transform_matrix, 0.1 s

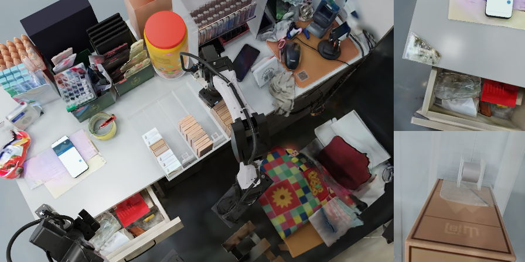R 300 -357 103, -1 0 -100, -3 -100 0, 56. L 276 245 298, 47 -2 -88, -1 -100 1, 92. Camera 3 46 1442, 19 -20 -96, -72 -70 1
right matrix: 0.999 -0.034 -0.009 0.300 -0.034 -0.999 0.000 -0.357 -0.009 0.000 -1.000 0.103; gripper: 0.056
left matrix: 0.883 -0.014 0.468 0.276 -0.007 -1.000 -0.018 0.245 0.469 0.013 -0.883 0.298; gripper: 0.092

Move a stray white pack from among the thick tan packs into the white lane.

right matrix: 0.999 -0.034 -0.007 0.302 -0.034 -0.999 0.010 -0.359 -0.007 -0.009 -1.000 0.110; gripper: 0.016
left matrix: 0.883 -0.014 0.470 0.276 -0.007 -1.000 -0.018 0.245 0.470 0.013 -0.883 0.298
